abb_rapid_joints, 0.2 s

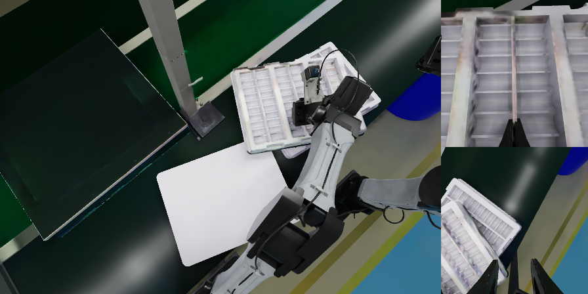R joints -65 84 88 -70 -1 -3, 182 -490 247, 24 -33 -91, -81 -59 0, 37. L joints -73 132 110 -37 -26 -35, 301 -262 95, 59 -23 -77, -38 -92 -1, 4. Camera 169 97 733, 22 -14 -96, -54 -84 0
T_ROB_R: MoveAbsJ [-64.8,83.5,87.8,-70.2,-1.3,-2.9], vmax, fine, tool0;
T_ROB_R: g_MoveTo 37.5;
T_ROB_L: MoveAbsJ [-73.2,132.0,109.9,-37.4,-25.9,-35.3], vmax, fine, tool0;
T_ROB_L: g_MoveTo 4.0;

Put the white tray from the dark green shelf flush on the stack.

T_ROB_R: g_MoveTo 37.9;
T_ROB_L: MoveAbsJ [-73.2,132.7,107.9,-35.5,-25.6,-35.4], vmax, fine, tool0;
T_ROB_L: g_MoveTo 0.0;
